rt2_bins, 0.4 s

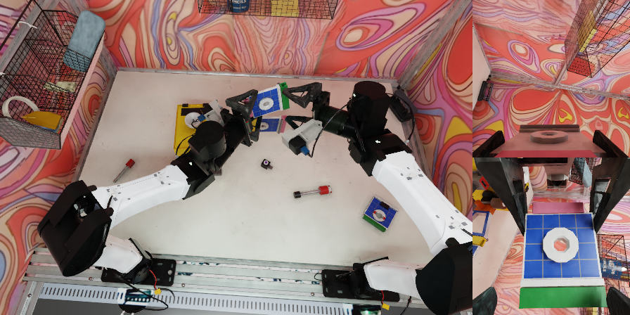R 361 -74 306, 49 84 -23, 10 21 97, 91. L 368 6 297, 85 -52 5, 8 22 97, 78. Camera -87 24 853, 48 3 -88, 6 -100 0

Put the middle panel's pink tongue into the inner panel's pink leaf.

0 128 128 128 128 128 128 1 128 128 128 128 128 128 154
